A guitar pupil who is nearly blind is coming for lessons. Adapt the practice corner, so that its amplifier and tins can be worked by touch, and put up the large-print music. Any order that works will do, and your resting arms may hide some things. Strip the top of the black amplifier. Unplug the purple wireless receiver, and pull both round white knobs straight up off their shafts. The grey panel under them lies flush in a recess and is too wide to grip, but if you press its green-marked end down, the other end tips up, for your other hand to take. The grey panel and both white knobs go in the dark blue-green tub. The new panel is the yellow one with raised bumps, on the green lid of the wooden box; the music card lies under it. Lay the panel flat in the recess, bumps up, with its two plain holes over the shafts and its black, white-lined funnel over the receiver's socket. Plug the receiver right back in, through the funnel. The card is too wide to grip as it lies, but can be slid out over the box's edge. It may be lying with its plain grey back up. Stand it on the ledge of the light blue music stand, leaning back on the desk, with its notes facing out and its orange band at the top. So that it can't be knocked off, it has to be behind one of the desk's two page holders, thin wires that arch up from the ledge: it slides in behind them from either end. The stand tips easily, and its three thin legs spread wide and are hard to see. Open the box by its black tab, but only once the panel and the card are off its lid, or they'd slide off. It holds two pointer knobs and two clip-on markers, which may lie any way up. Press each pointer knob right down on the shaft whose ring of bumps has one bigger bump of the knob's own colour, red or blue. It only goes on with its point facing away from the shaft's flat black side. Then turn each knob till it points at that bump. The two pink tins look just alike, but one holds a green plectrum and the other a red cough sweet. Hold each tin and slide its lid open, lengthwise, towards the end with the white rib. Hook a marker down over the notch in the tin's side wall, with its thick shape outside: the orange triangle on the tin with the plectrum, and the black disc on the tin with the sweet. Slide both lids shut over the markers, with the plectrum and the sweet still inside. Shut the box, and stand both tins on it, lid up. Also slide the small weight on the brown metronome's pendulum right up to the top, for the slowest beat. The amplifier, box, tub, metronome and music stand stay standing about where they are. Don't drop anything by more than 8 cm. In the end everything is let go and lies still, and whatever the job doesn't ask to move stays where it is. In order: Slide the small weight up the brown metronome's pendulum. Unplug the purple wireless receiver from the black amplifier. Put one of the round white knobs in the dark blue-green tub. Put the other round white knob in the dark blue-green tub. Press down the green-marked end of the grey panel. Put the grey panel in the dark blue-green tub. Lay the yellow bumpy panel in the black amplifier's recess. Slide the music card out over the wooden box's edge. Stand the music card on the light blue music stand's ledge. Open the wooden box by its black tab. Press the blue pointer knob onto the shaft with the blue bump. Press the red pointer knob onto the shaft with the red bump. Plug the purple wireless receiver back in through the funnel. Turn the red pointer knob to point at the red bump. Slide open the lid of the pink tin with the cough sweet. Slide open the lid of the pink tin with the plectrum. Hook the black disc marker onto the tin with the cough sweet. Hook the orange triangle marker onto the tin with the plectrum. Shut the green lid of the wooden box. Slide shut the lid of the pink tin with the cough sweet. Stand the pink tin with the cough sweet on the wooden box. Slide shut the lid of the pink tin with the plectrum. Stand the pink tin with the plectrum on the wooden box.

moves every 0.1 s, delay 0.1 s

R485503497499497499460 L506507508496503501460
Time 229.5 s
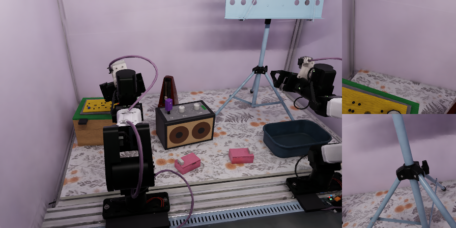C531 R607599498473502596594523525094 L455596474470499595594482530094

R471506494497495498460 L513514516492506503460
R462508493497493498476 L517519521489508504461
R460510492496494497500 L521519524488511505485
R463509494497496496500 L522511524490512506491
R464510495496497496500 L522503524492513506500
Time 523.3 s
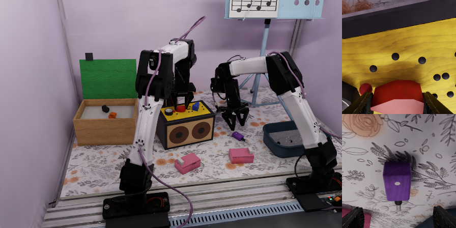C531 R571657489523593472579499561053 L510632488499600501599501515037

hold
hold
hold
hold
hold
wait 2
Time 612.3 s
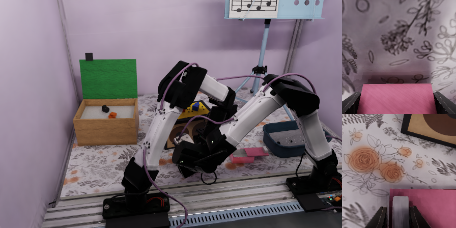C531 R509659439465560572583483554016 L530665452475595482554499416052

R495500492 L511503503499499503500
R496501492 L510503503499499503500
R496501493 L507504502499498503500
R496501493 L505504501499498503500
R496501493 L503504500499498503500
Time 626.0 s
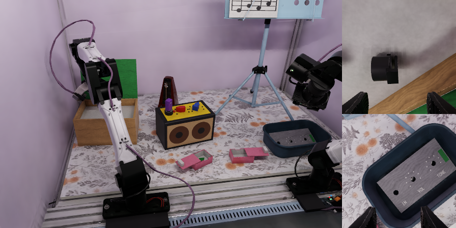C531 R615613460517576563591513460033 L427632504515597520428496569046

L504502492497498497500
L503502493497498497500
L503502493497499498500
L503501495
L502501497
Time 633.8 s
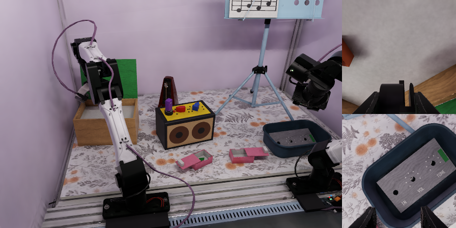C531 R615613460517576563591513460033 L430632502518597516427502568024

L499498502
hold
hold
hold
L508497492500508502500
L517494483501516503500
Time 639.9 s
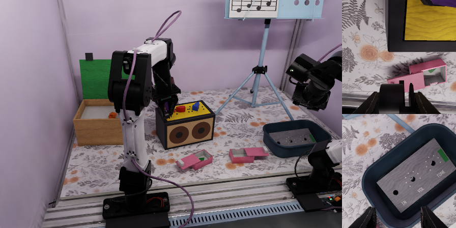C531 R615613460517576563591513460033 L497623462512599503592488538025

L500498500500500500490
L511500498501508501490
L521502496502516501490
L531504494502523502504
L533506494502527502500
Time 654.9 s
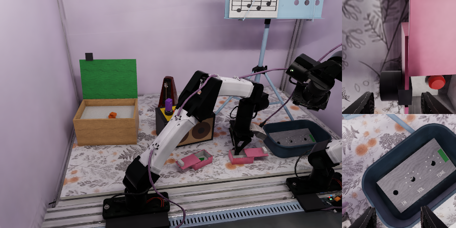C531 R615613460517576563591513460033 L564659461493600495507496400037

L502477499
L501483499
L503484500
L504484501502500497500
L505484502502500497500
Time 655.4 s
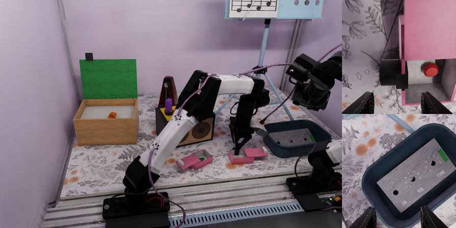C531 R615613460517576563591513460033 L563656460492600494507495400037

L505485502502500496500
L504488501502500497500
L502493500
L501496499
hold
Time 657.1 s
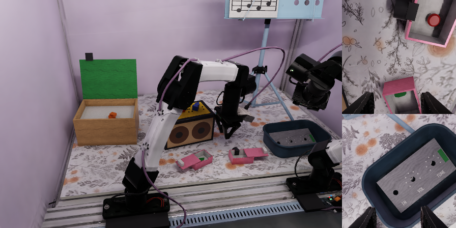C531 R615613460517576563591513460033 L548643458497600501533502406037

L459487509509473499500
L460487512510472499500
L460490511510472499500
L460494511509472500500
L460495512509472500500
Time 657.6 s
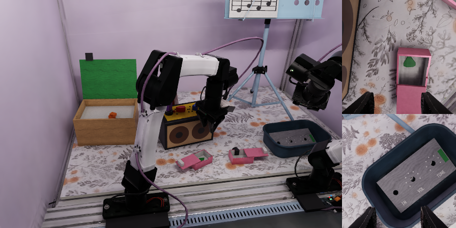C531 R615613460517576563591513460033 L532636458497600509561509421037

L460495513509472500500
L460495513509472500500
L460496513509472500500
L460497514509472501500
L460498515509472501500
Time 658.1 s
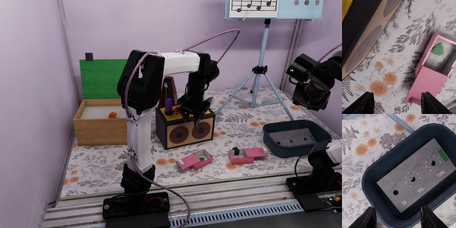C531 R615613460517576563591513460033 L517630459495598517583513446037

L460499516509472501500
L460500516509473501500
L460500517509473501500
L461501517509473501500
L461501518510473501500
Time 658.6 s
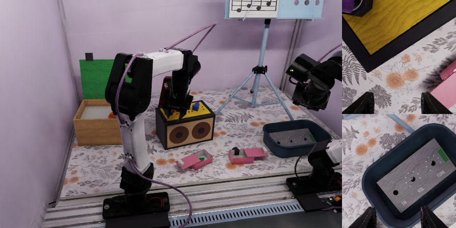C531 R615613460517576563591513460033 L501627462490597523596515478037

L460503519510473501500
L460503520510473501500
L460503521510473501500
L461504521510473501500
L461505522510473501500
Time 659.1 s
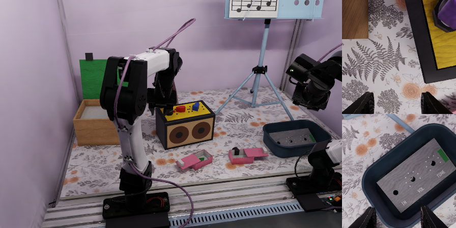C531 R615613460517576563591513460033 L487626466483594528598514512037

L460505522510473501500
L460506524510473501500
L459506524510473502500
L459508525509473502500
L459511525507473503500
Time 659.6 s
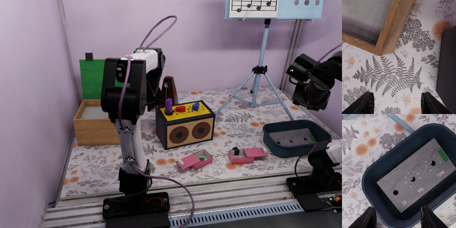C531 R615613460517576563591513460033 L473625471475592532589509544037

L458514527506472503500
L458513529506472503500
L460509531508473503500
L464504532509476503500
L469503529509479504500
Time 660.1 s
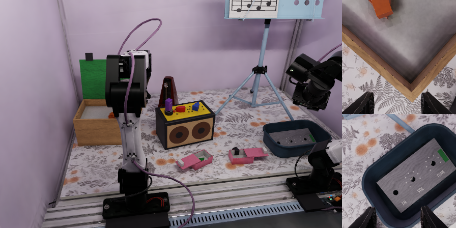C531 R615613460517576563591513460033 L459629476466591525570506571037

L478503524506486504500
L480504521505488504500
L481504519505489504500
L480504519505489504500
L480505519504490504500
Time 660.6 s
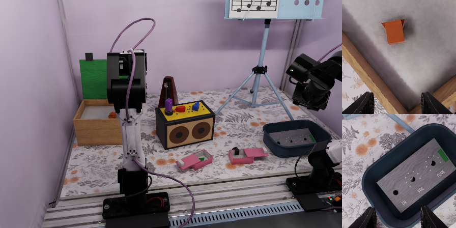C531 R615613460517576563591513460033 L453630480462589524558503581037

L482504519503491504500
L482504518503491504500
L483504517503491504500
L484505515503492504500
L486504514502494504500
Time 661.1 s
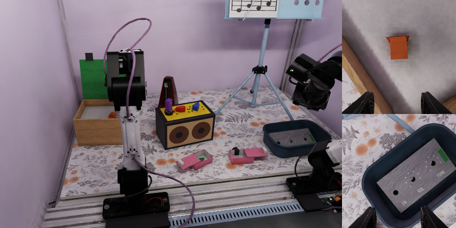C531 R615613460517576563591513460033 L450630483460589523551501586037

L488504513502496505500
L489503513502497505500
L490503512502497505500
L491504512501497504500
L491504511501497504500
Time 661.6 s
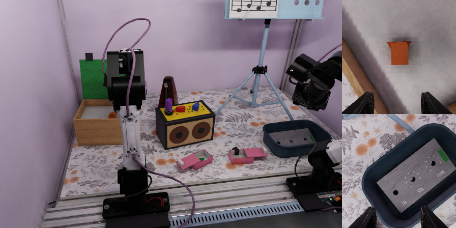C531 R615613460517576563591513460033 L449630483459588523549500587037

L492504510501498503500
L494502507501499503500
L496498504
L499498502
hold
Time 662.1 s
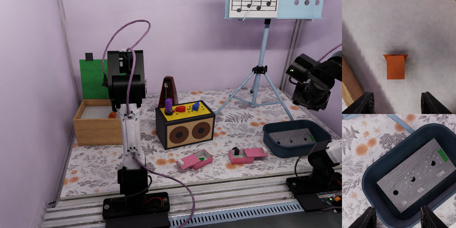C531 R615613460517576563591513460033 L447632486455587523547501588037

hold
L501501499
L501501499
L501501499
hold
L501501499
L501501499
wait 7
L497508500
L494514502
L492518502
L493518502
L495518501499500498500
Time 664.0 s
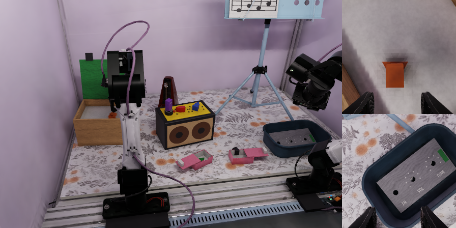C531 R615613460517576563591513460033 L445633487455586523547501589037

L496515501
L495516501
L495516500
L496517500
L496517500
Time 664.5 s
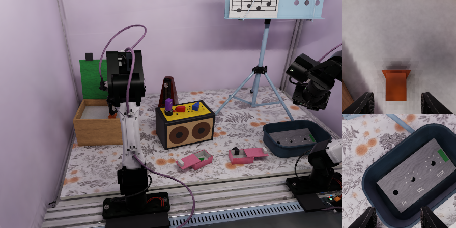C531 R615613460517576563591513460033 L443636488455587522546501589037

L497515500
L498512499
L499509499
L500508498
L500508498
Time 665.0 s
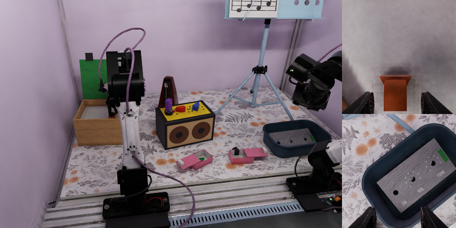C531 R615613460517576563591513460033 L442638488455587522546501589037

L500508497
L500507498
L500504499
hold
hold
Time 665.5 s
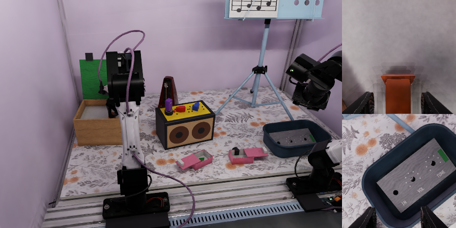C531 R615613460517576563591513460033 L442640488456587522547501588037

hold
hold
L500500499500500500474
L500500499500500500474
L500500499500500500483
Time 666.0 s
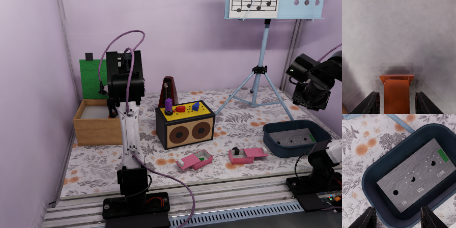C531 R615613460517576563591513460033 L442641488456587522547501588022

L500499500500500500494
L500499500500500500494
L500499500500500500494
L500489500500500500504
L500478500
L500468500
L500458501
L500465501
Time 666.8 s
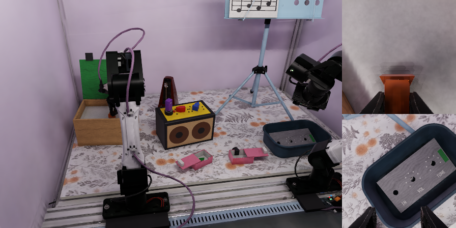C531 R615613460517576563591513460033 L442637488456587522547501588017

L500476498
L501486495
L500487496
L500487499
L500486500
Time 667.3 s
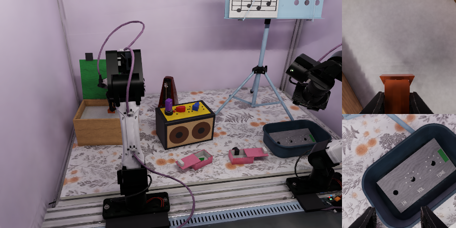C531 R615613460517576563591513460033 L442633488457588521547502588017

L500486501
L500488502
L500492501502500501490
L500497500
L500501500500500500504
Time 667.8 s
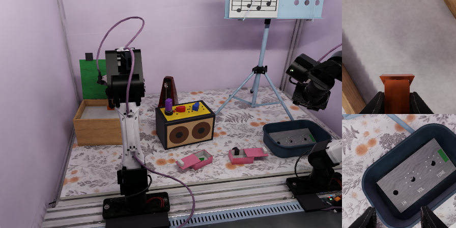C531 R615613460517576563591513460033 L442630488456587522547501588018

hold
L500501501500500500490
hold
L500502503501495494504
L501502505503491487500
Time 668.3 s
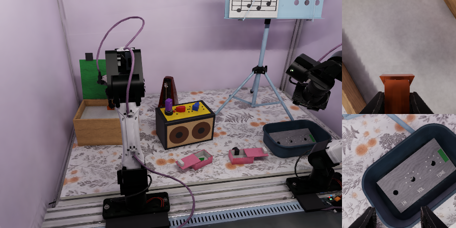C531 R615613460517576563591513460033 L442630488456587522547501588018

L501503508504487481490
L501509507503485477490
L505514506501484475504
L508516505500484473500
L509514505501483473490
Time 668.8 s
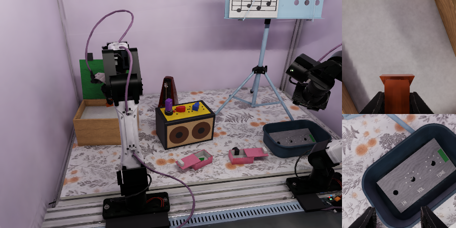C531 R615613460517576563591513460033 L440627491470592524533486593018

L509513505501483473490
L509512505500482473504
L510511506500482472500
L510512506500482472500
L511512505499482472490
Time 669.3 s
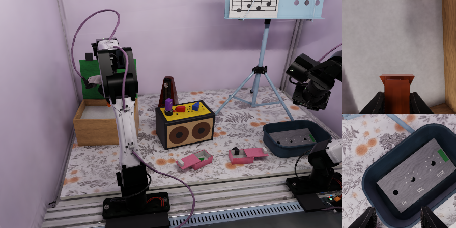C531 R615613460517576563591513460033 L439627494491597525509476597018

L511511505499482472490
L511510507499482472504
L511510507499482471500
L511509507498482471490
L511509508498482471490
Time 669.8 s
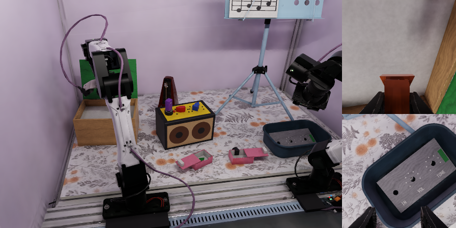C531 R615613460517576563591513460033 L439628496513595528482475595018

L511508508498482470504
L511507508498482470500
L511506508498482470490
L511505509497482470490
L511505509497483469504
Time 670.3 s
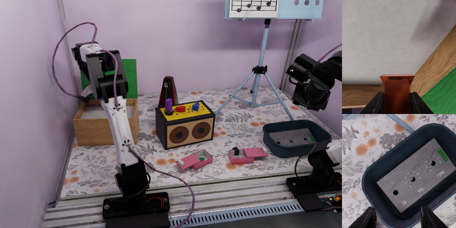C531 R615613460517576563591513460033 L439629499532589533457482589018

L510509509498484471500
L510513508498486473500
L510518506498490479490
L510524504497494484490
L509527503497496488504
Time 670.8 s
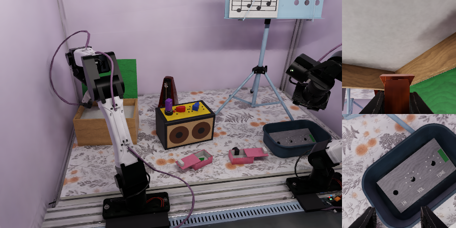C531 R615613460517576563591513460033 L440629501545580540441493580018

L507525502497498490500
L507523501498498492500
L506521501498498492490
L507522500498498492490
L506520500498499493504
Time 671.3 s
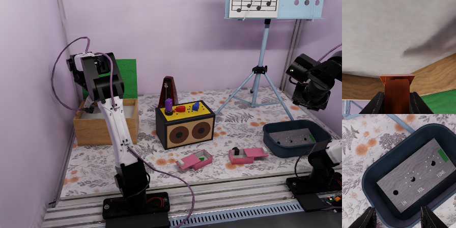C531 R615613460517576563591513460033 L440634502547579540440495580018

L506520500498499493500
L506518500498499493490
L507517499498499492490
L507516499497499492504
L507515499497499492500
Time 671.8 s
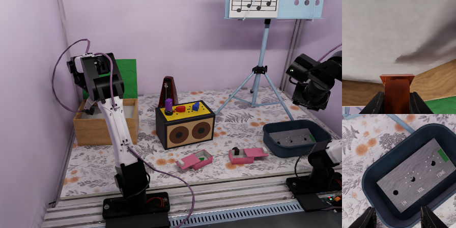C531 R615613460517576563591513460033 L440636502547579541440494580018

L507515498497499492490
L507514498497499492490
L506513498497499493504
L504508499498499495500
L502503500
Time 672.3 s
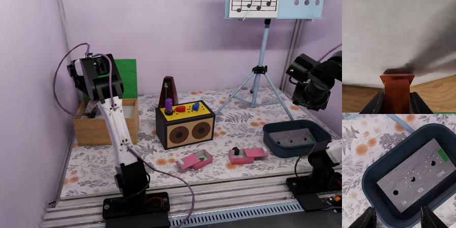C531 R615613460517576563591513460033 L441639502551577540439499579018

L502503499499500499490
L502503499
L501503499499500500504
L501503498
L501503498
